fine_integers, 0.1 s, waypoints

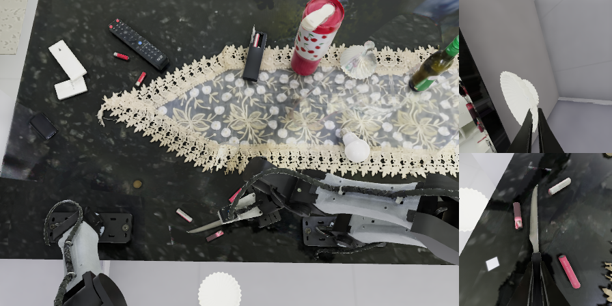R 40 -60 16, -18 54 -82, 93 36 3, 12. L -197 9 -39, 53 -29 -80, -75 29 -60, 10. Camera -73 -24 886, 29 0 -96, 1 -100 1
4000,-5988,1639,-14662,-21682,-4972,1242,-19654,893,-3936,-15137,22690,-8071,972

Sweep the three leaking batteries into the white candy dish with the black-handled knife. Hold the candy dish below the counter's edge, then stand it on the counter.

4167,-6146,1454,-14938,-21899,-4299,0,-19149,-744,-4383,-14723,22603,-8756,0
